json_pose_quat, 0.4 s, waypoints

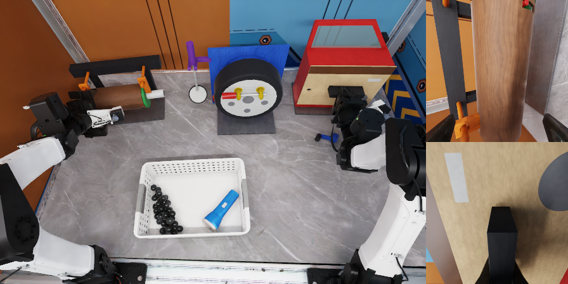R 529 -367 117, 100 -4 0, 0 1 -100, 16. L 460 393 143, 87 -6 -48, -49 -7 -87, 98. Camera -5 -11 720, 50 7 -86, 3 -100 -6
{"right": {"position": [0.529, -0.367, 0.117], "rotation": [0.492, -0.487, 0.511, -0.509], "gripper": 0.016}, "left": {"position": [0.460, 0.393, 0.143], "rotation": [0.326, -0.619, 0.599, -0.389], "gripper": 0.098}}

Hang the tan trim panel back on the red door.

{"right": {"position": [0.530, -0.367, 0.107], "rotation": [0.492, -0.488, 0.514, -0.506], "gripper": 0.000}, "left": {"gripper": 0.099}}
